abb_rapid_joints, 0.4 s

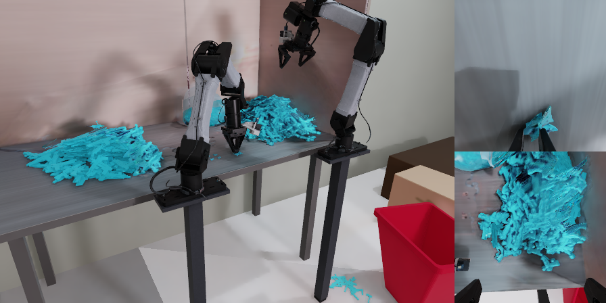R joints 15 77 97 -84 7 14, 272 -258 312, 44 -1 -90, -1 -100 0, 95. L joints -48 122 83 -60 7 47, 221 33 16, -18 2 -98, -98 8 18, 15. Camera -767 620 505, 80 -45 -40, -49 -87 0
T_ROB_R: MoveAbsJ [15.4,77.2,97.0,-84.3,7.0,14.2], vmax, fine, tool0;
T_ROB_R: g_MoveTo 94.6;
T_ROB_L: MoveAbsJ [-47.9,121.5,83.3,-59.9,6.9,46.9], vmax, fine, tool0;
T_ROB_L: g_MoveTo 15.3;

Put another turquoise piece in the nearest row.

T_ROB_L: MoveAbsJ [-47.8,116.3,83.1,-59.9,7.2,47.1], vmax, fine, tool0;
T_ROB_L: g_MoveTo 13.1;
